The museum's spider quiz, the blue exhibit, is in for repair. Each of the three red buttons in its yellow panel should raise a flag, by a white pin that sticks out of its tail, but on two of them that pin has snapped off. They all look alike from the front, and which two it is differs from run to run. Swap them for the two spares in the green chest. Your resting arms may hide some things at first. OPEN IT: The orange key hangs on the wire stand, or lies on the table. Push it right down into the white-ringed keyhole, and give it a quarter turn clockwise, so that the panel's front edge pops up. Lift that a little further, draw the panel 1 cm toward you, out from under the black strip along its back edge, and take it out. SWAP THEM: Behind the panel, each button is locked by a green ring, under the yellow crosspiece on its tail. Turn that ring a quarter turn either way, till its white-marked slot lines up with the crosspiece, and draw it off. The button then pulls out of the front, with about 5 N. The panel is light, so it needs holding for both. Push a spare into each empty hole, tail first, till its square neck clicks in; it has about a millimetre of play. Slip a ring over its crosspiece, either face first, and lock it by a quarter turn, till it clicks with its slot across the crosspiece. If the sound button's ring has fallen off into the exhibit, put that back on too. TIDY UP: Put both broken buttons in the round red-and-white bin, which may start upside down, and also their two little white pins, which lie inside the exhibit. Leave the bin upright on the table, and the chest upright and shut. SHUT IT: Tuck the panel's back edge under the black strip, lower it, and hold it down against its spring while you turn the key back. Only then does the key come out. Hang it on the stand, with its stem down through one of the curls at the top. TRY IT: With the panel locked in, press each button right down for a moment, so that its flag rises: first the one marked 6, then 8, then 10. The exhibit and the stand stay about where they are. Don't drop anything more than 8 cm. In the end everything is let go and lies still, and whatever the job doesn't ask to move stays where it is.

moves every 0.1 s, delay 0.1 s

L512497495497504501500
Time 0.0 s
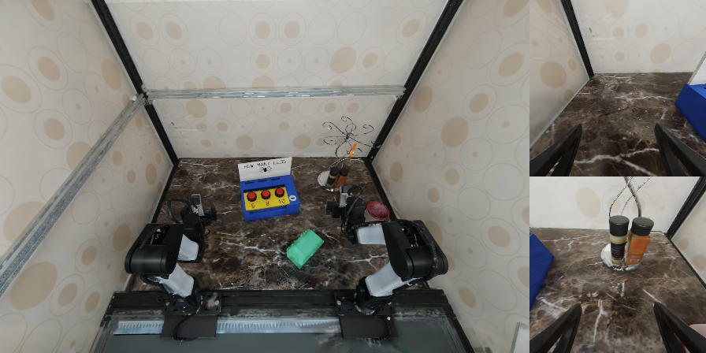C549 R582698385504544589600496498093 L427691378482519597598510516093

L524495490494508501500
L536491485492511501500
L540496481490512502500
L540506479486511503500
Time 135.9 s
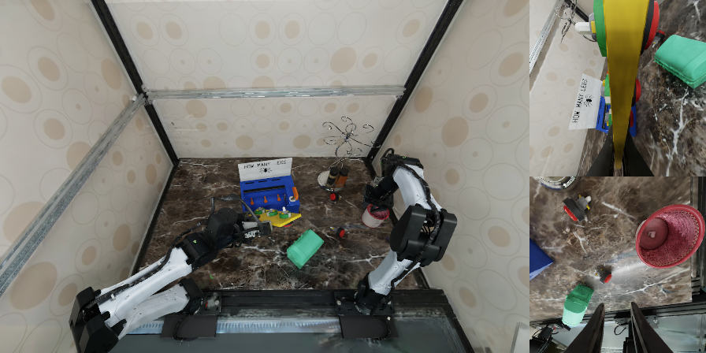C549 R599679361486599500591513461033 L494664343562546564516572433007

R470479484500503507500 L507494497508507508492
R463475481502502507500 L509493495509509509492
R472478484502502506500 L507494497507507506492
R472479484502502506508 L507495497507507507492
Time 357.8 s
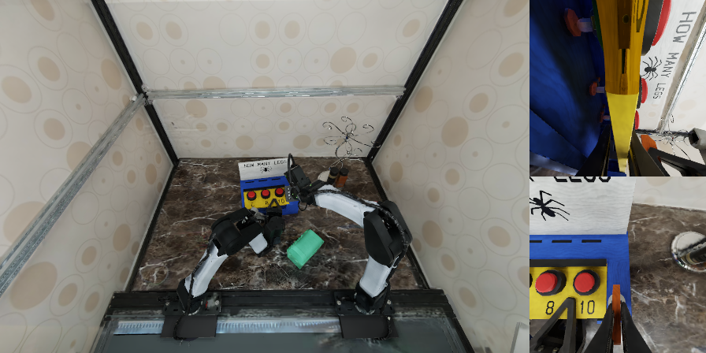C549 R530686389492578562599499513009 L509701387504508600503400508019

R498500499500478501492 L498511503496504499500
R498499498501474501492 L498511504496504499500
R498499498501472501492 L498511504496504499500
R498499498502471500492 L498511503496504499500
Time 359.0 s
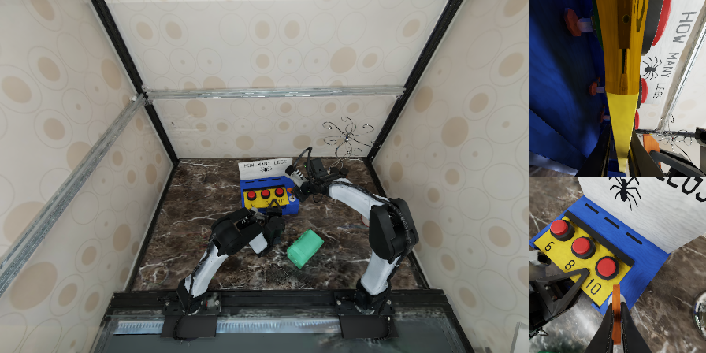C549 R529686388454578542568500574009 L509701387504508600503400508019

R499500497502470500492 L498511504496504499500
R499500496502470500492 L498511504496504499500
R499500496502471500492 L498511504496504499500
R500501496502471501492 L498511503496504499500
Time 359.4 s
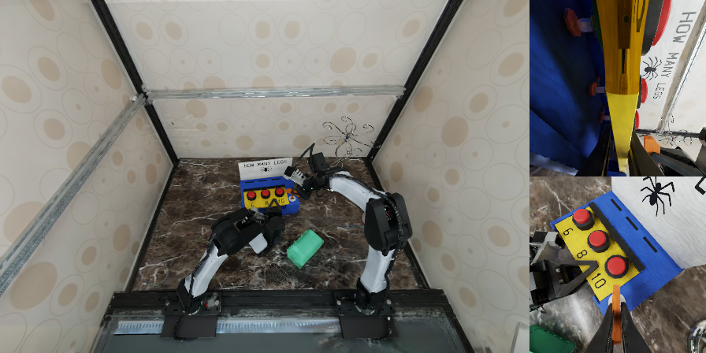C549 R528686388444579526542500591009 L509701387504508600503400508019

R501501497502471501492 L498511503496504499500
R501501496502471501492 L498511503496504499500
R501501496502470501492 L498511503496504499500
R501501496502470502492 L498511504496504499500
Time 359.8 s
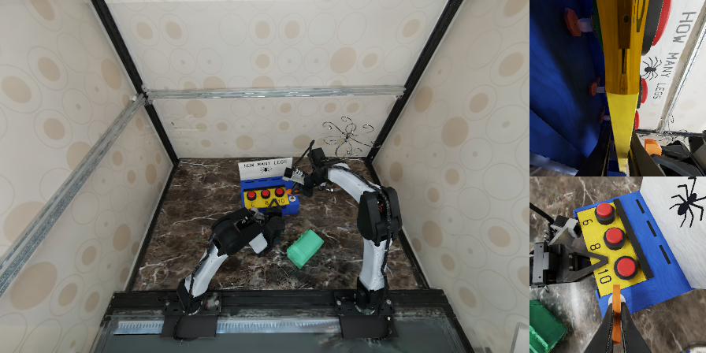C549 R528686388440579510517500599009 L509701387504508600503400508019

R502501496502471502492 L498511503496504499500
R502500496502471503492 L498511503496504499500
R502501496502471503492 L498511503496504499500
R502500496501476503492 L498511503496504499500
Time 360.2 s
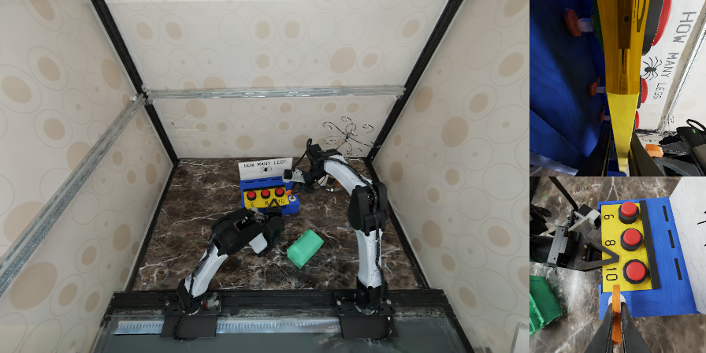C549 R528686387440580495493501600009 L509701387504509600503400508019

R503500496501481503492 L498511503496504499500
R502500497501493504492 L498511503496504499500
R502500498501504504492 L498511503496504499500
R500500499502510504492 L498511503496504499500
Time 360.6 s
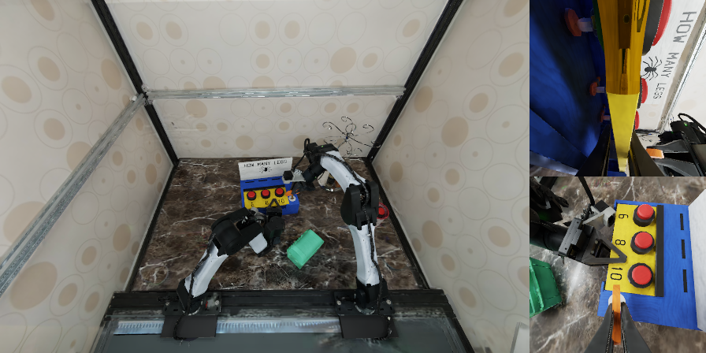C549 R528686387442580484475501597009 L509701387504509600503400508019

R498500499501513503492 L498511503496504499500
R497500500499511502492 L498511503496504499500
R497500500498508502492 L498511503496504499500
R498500500498505501492 L498511503496504499500
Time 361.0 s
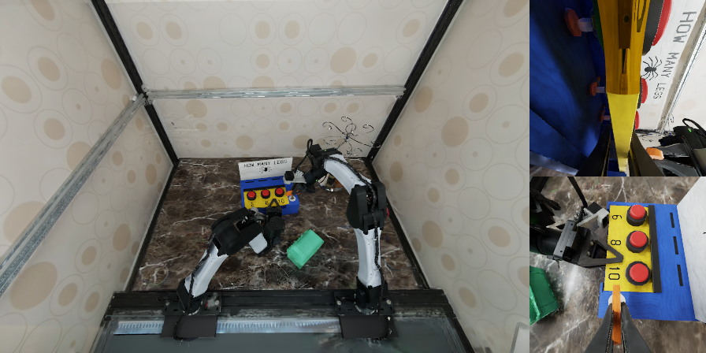C549 R528686387439579492483497599009 L509701387504509600503400508019

R499500498499503501492 L498511503496504499500
R499500498 L498511503496504499500
R499500498 L498511503496504499500
R499500498 L498510503496504499500
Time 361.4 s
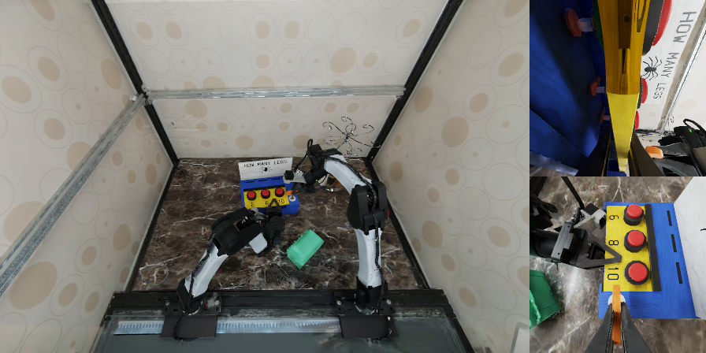C549 R528686387439579493487498599009 L509701387504509600503400508019

L498511503496504499500
L498511503496504499500
L498511503496504499500
L498511503496504499500
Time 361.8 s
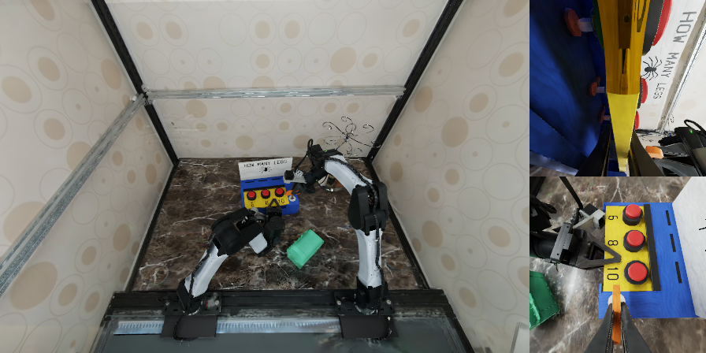C549 R528686387438579494488498599009 L509701387504509600503400508019

L498511503496504499500
L498511503496504499500
R502500500497497503492 L498511503496504499500
R504499501496495506492 L498511503496504499500
R502497502496494507492 L498511503496504499500
R502495502495494508492 L498511503496504499500
R501493501497498506492 L498511503496504499500
